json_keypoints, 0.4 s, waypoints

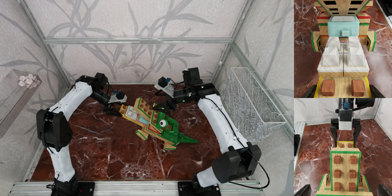R 301 -98 340, 16 88 -46, 98 -17 0, 83. L 339 77 217, -15 -73 -66, -98 20 0, 63. Camera -130 -57 876, 64 0 -77, 0 -100 -1
{"right": {"points": [282.7, -202.8, 395.2, 250.9, -88.7, 340.3, 352.0, -106.6, 340.6]}, "left": {"points": [357.8, 165.3, 296.1, 298.6, 85.7, 216.8, 380.2, 68.9, 216.6]}}

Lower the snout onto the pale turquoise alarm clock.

{"left": {"points": [350.0, 157.6, 321.5, 294.8, 70.2, 249.4, 370.8, 55.9, 250.0]}}
